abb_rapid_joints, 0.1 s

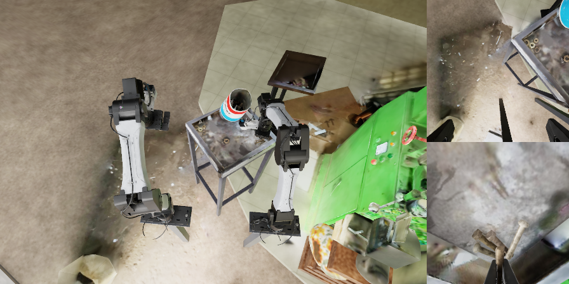R joints 9 120 93 -62 2 -68, 399 -172 44, 2 -2 -100, 97 -24 3, 6. L joints 13 76 97 -85 7 12, 268 271 302, 47 -1 -88, -1 -100 1, 95. Camera -191 20 988, 50 3 -87, 8 -100 1
T_ROB_R: MoveAbsJ [8.6,120.1,93.2,-62.2,1.8,-67.6], vmax, fine, tool0;
T_ROB_R: g_MoveTo 6.4;
T_ROB_L: MoveAbsJ [13.5,75.8,97.1,-84.6,7.2,11.9], vmax, fine, tool0;
T_ROB_L: g_MoveTo 94.6;

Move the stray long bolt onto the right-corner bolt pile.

T_ROB_R: MoveAbsJ [7.1,122.6,93.5,-61.3,0.6,-72.6], vmax, fine, tool0;
T_ROB_R: g_MoveTo 2.1;
